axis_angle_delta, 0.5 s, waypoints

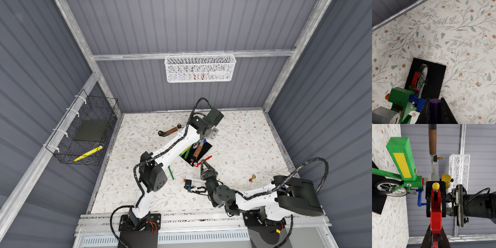R 210 -11 210, 97 25 5, -5 0 100, 7. L 374 -49 226, 53 -21 -82, -49 -87 -9, 14. Camera -118 74 898, 64 -1 -77, -3 -100 -1

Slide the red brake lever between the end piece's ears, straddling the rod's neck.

right position: 0.4 0.5 0.2; rotation: -0.95 -0.30 0.07 1.5; gripper: 0.0
left gripper: 1.2
